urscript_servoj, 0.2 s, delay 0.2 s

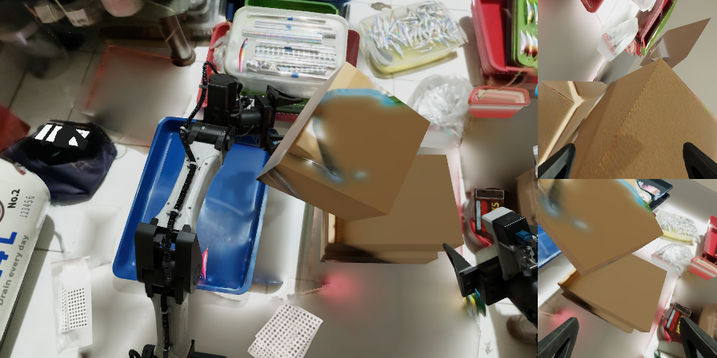R joints -31 70 98 -74 -43 -52, 280 -264 391, 78 32 -53, 51 -83 24, 90. L joints -4 126 113 -21 60 -88, 547 47 253, 36 -89 -28, 53 -5 85, 94. Camera 94 41 950, 39 5 -92, 14 -99 0
servoj([-0.5391, 1.2292, 1.7051, -1.2874, -0.7454, -0.9094]) # right
rq_move(12) # right
servoj([-0.0660, 2.1911, 1.9694, -0.3645, 1.0434, -1.5411]) # left
rq_move(0) # left

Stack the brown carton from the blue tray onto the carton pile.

servoj([-0.5649, 1.1341, 1.6943, -1.2074, -0.5647, -0.7544]) # right
rq_move(11) # right
servoj([-0.0805, 2.1682, 1.9847, -0.3918, 1.1062, -1.5371]) # left
